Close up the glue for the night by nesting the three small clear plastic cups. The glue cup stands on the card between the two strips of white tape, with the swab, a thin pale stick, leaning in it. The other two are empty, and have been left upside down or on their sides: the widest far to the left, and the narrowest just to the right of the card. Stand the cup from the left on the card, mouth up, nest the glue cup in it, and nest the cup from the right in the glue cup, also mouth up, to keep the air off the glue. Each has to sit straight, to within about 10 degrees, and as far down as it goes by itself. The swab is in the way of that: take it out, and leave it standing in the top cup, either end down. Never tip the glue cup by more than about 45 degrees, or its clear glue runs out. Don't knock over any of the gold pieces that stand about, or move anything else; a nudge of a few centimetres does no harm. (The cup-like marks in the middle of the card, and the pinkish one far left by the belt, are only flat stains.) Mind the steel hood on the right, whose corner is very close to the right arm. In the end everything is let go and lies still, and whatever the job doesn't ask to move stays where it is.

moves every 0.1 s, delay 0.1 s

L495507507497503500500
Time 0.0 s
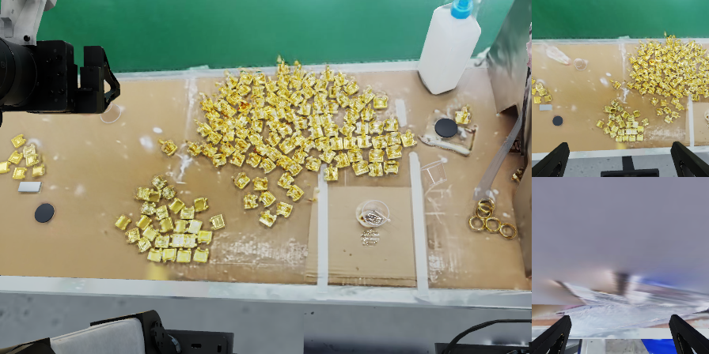C566 R639614276507554584600495495094 L435597328505590544600499492095

L490513514494507501500
L479527527487515502492
L473536537483522503492
L470544542480529505490
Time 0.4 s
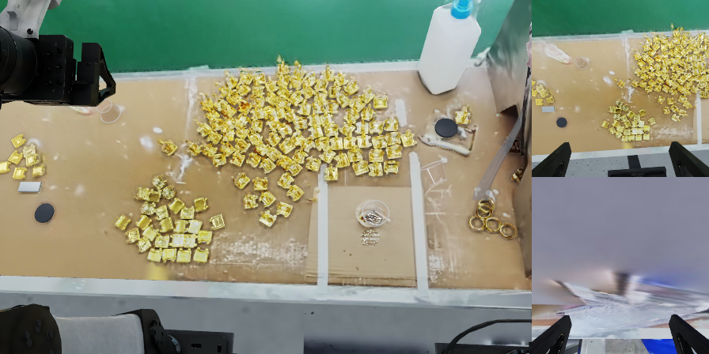C566 R639614276507554584600495495094 L430603334505593536599500487090

L470549541480533506494
L470549537481536510491
L468549534483537513493
L468549530482537515491
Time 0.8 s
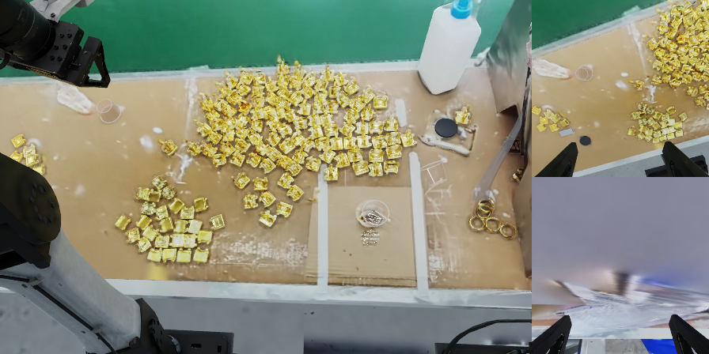C566 R639614276507554584600495495094 L420620351506599514591501459078

L469550528481536516494
L471553524480536517492
L474556520480535518494
L481553513480534516493
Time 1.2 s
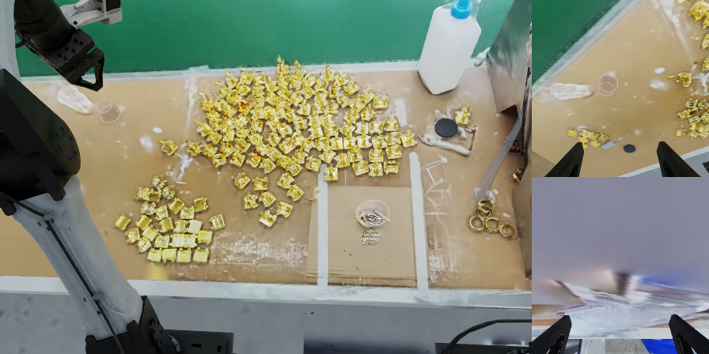C566 R639614276507554584600495495094 L410638363491600499573506432068

L485548511481532515495
L488540508485528514495
L491535505487524512500
L495527501491518509500
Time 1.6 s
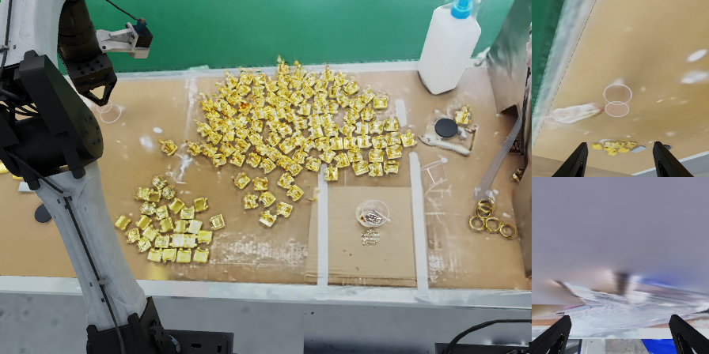C566 R639614276507554584600495495094 L406654367474596488547502412060

L497524499493513506500
L499518497494508504500
L500509498496505502500
L501504499497504501500
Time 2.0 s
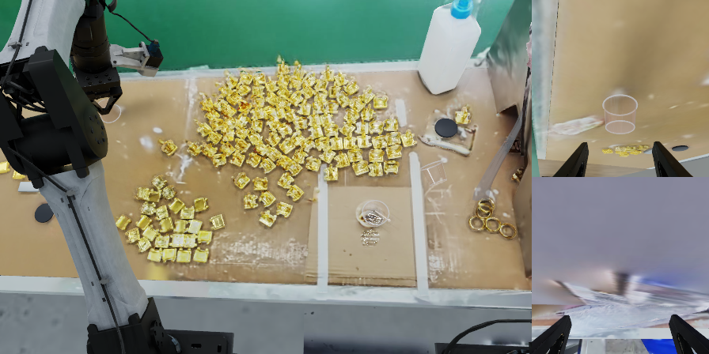C566 R639614276507554584600495495094 L404660368468594487540501408060

L503504497496503500500
L504504495496503500500
L504504495496502500500
L504504494496502500500
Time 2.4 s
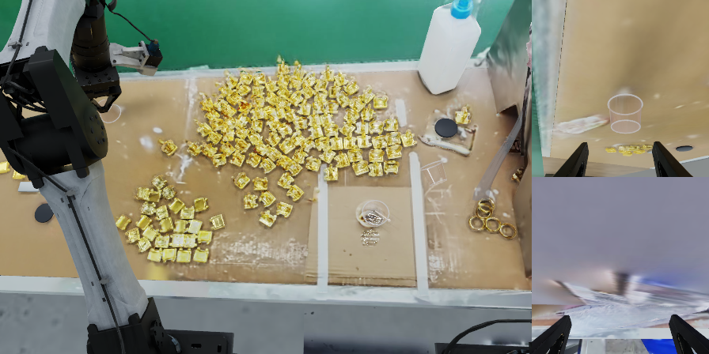C566 R639614276507554584600495495094 L404660368467594489539503408060

L505503494496502499500
L505503494495502499500
L505502494496502499500
L505502494496502499500
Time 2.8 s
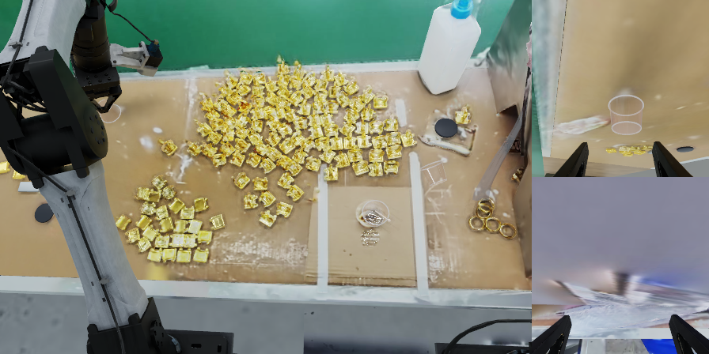C566 R639614276507554584600495495094 L404660369466594489538503408060

L505502494496502499500
L505502494495502499500
L505502494495502499500
L504502494496502499500
L504502494496502499500
L503502494496502499500
L503502494496501499500
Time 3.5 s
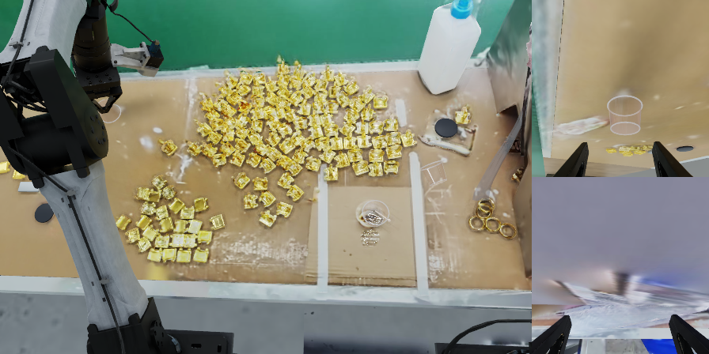C566 R639614276507554584600495495094 L404660368466594489538502407060

L503502494496501499500
L503502495496501500500
L503502495496501499500
L504502494496501499500
L504502495496501499500
L503502495496501499500
L503502495496501499500
L502510495497501499500
L501518495497501499500
L501525495497501499500
L500525497
L500520499
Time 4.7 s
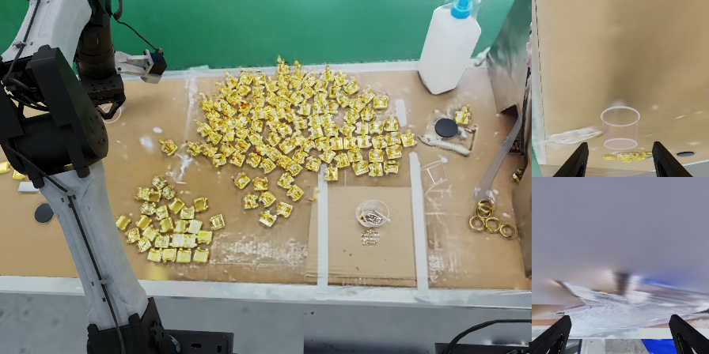C566 R639614276507554584600495495094 L404665367467593487537500407060

L500517499
L500513498
L500510497
L500508496497501499500
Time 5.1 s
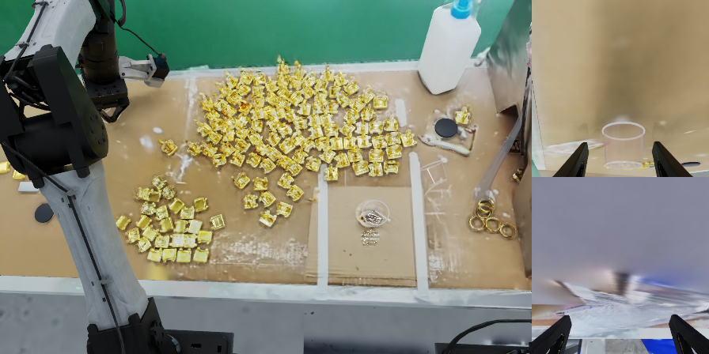C566 R639614276507554584600495495094 L404668368466594489537502407060

L501508495496501499500
L501508494496501499500
L501508494496501499500
L501508494496501499500
L501508494496500499500
L501508493496500499500
L501507493496500499500
L501508493496500499500
L501507493496500499500
L501508493496500499500
L501508493496500499500
L501507493496500499500
L501507493496500499500
L501507493496500499500
L501507493496500499500
L501507493496500499500
L501507493496500499500
L501507494496500499500
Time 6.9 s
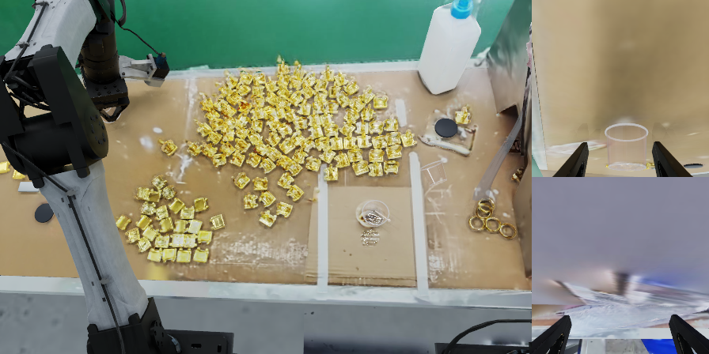C566 R639614276507554584600495495094 L404668368466594489537503407060

L501505495496500499500
L501502496
L500498499
L500496501
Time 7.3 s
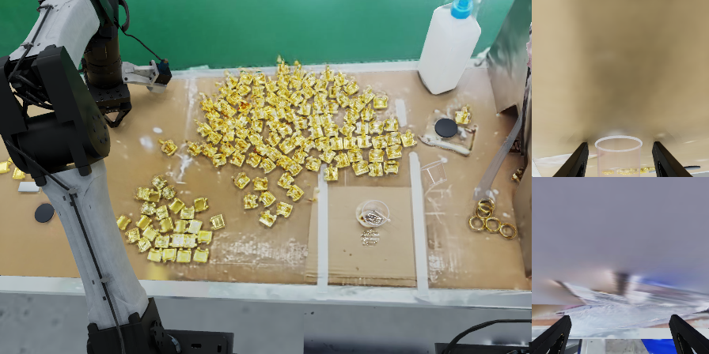C566 R639614276507554584600495495094 L404671367467593486537499407060

L500496501
L500496501
L499496501
L499496501501500500495
L499496501501500500495
L500496501501501500494
L500496501501501500494
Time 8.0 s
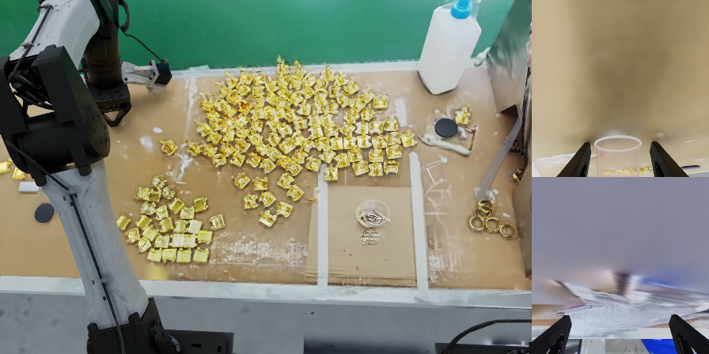C566 R639614276507554584600495495094 L404671367467593485537499407055

L500496502501500500494
L500496501501500500494
L500496501501500500494
L500496501501500500494
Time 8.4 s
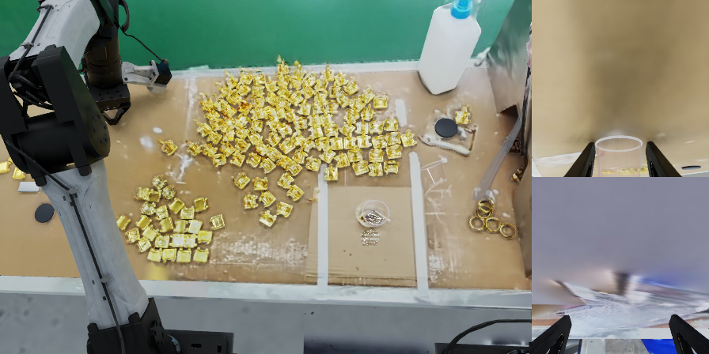C566 R639614276507554584600495495094 L404671367467593486537499407047

L500496501501500500494
L500496501501500500494
L500496501501500500494
L500496501500500500494
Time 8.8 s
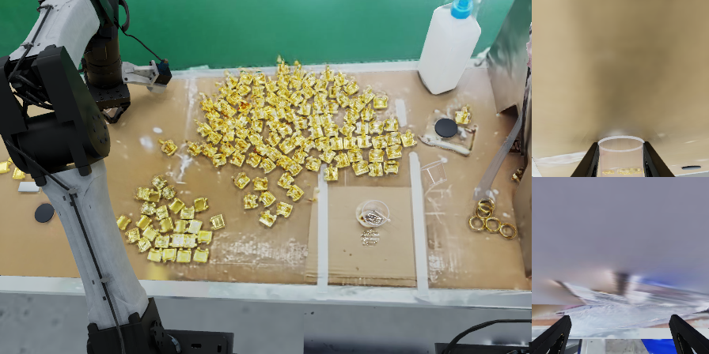C566 R639614276507554584600495495094 L404671367467593486537499407041

L500496501500500500495
L500496501501500500495
L500486500501500500507
L500477500
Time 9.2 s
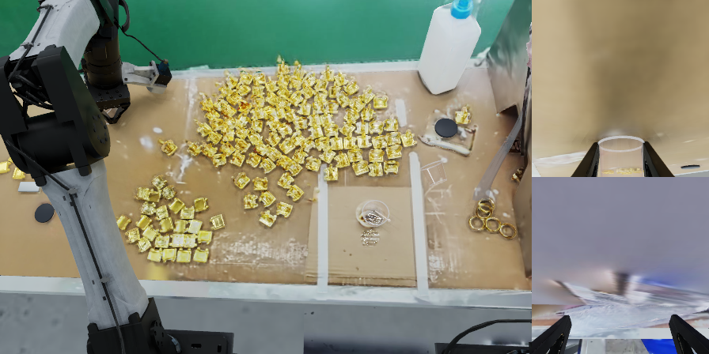C566 R639614276507554584600495495094 L404671366467593485537498407040

L501472495506498490500
L502469492511495480500
L504470486516493472500
L503470485520491468500
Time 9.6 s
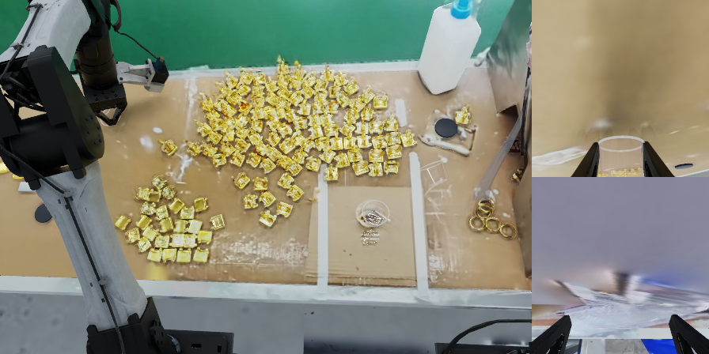C566 R639614276507554584600495495094 L405668363477596485539495408040

L507476487523492467500
L512481493526493467500
L515485496527493467500
L514485499529493467500
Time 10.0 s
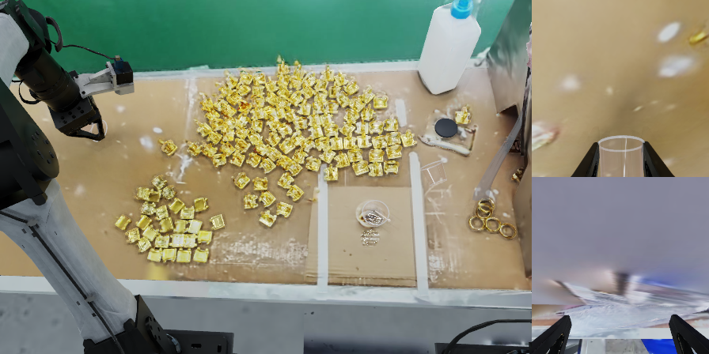C566 R639614276507554584600495495094 L404664353510600497549493413040

L512483500531493468500
L511480500533493469500
L510478500534493470500
L509476501535492472500
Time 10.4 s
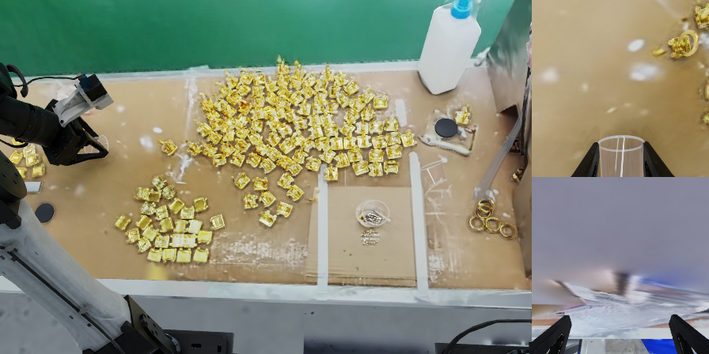C566 R639614276507554584600495495094 L406665345543588521559490420040

L507477501536492473500
L506478500536492475500
L504481504533494479500
L502484508530495484500
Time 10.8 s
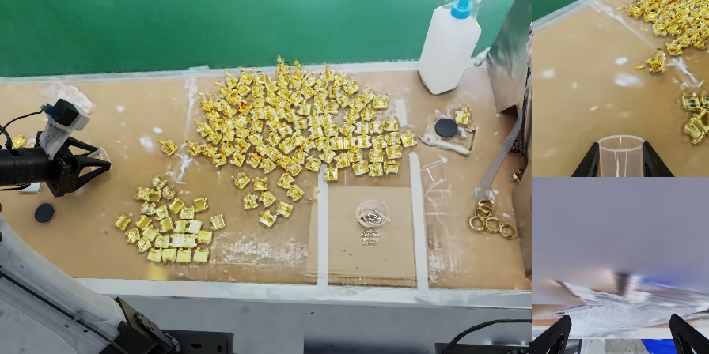C566 R639614276507554584600495495094 L408665340560568542565490424040

L501489512523498490500
L501497511516499493500
L501499509511500496500
L500497506508499497500
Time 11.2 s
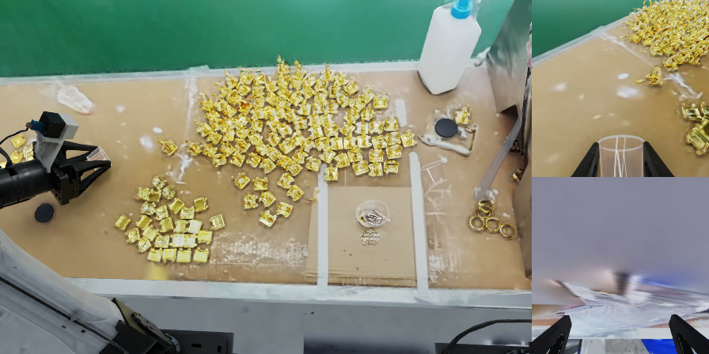C566 R639614276507554584600495495094 L408664341564554554566496425040

L500495505507499497500
L500495505506499497500
L500495504505499497500
L500495504505499497500
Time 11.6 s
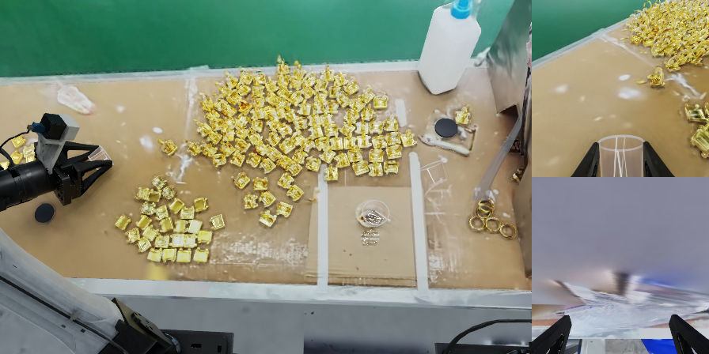C566 R639614276507554584600495495094 L408664341564553555566498425040

L500495504504499497500
L500495503504499497500
L500495503504499497500
L500495503504499497500
L500495503504499497500
L500495503504499497500
L500496503504499497500
L500497502503500498500
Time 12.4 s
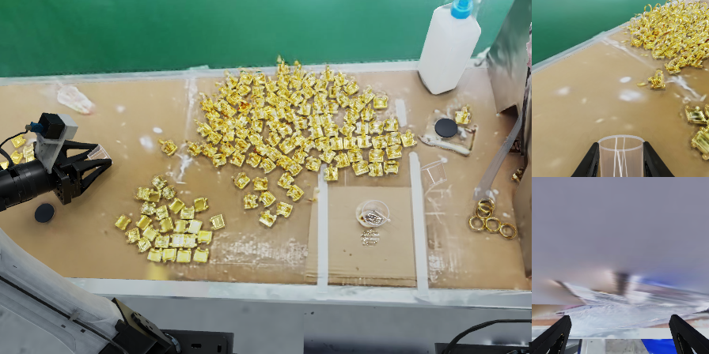C566 R639614276507554584600495495094 L408663342565551557567499425040

hold
hold
hold
hold
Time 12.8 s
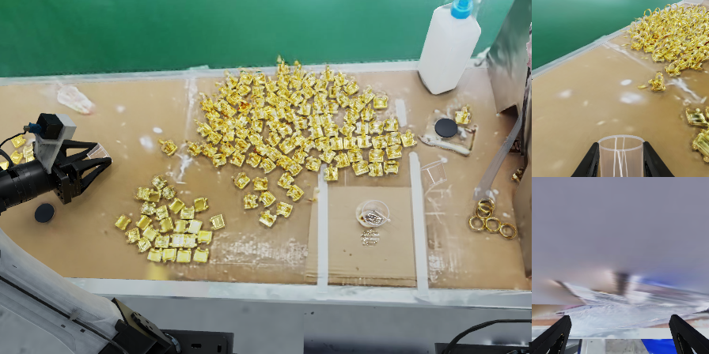C566 R639614276507554584600495495094 L408663342565549558566499425040

L500500501500500499519
L500500501500500500519
L499499501500500500512
hold
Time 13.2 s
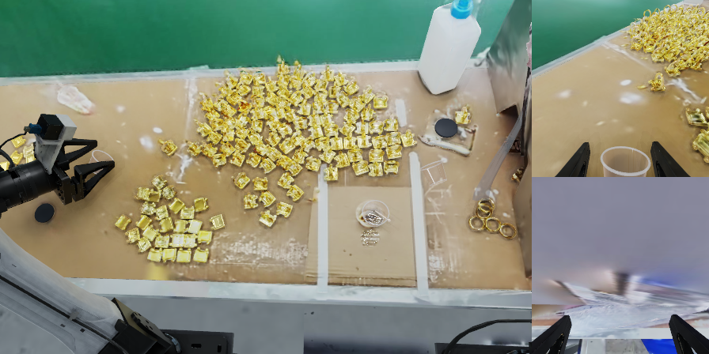C566 R639614276507554584600495495094 L408663342566549558566499425058

hold
hold
L499491501498500501500
L499484500497500503500
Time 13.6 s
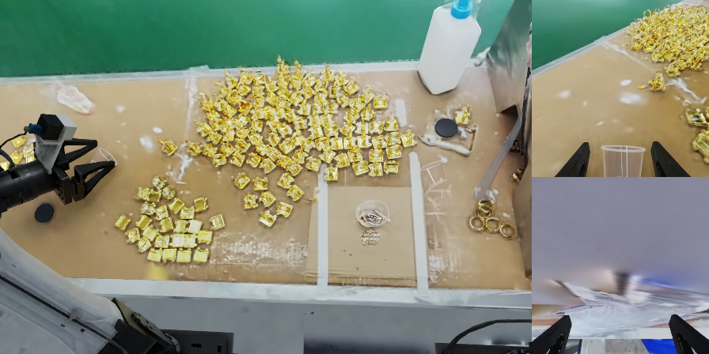C566 R639614276507554584600495495094 L408663342566549558566499425058

L499482500489499511500
L499482499481499520500
L497481499476499527500
L498484498472499530500
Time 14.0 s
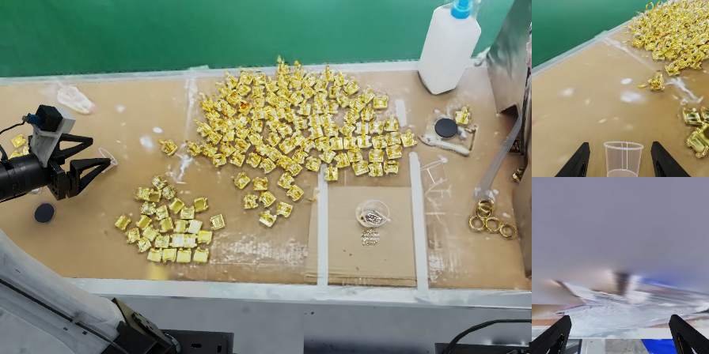C566 R639614276507554584600495495094 L408659342559562551566499425058

L495490496470497531500
L492493492468495532500
L490492490468495533500
L488489490468495534500
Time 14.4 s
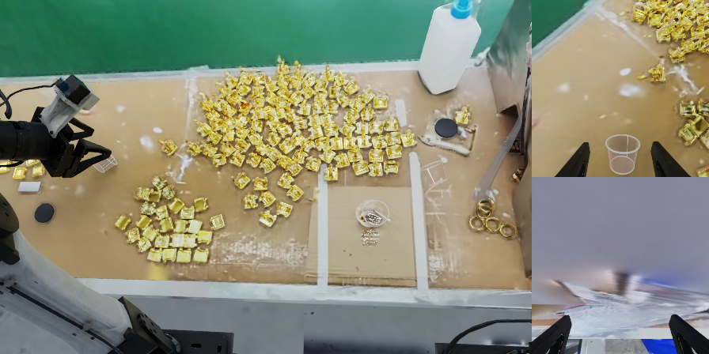C566 R639614276507554584600495495094 L410657344539587530564498423058

L488490490469495535500
L489493489470495535500
L489502487470495534500
L487510486470494533500
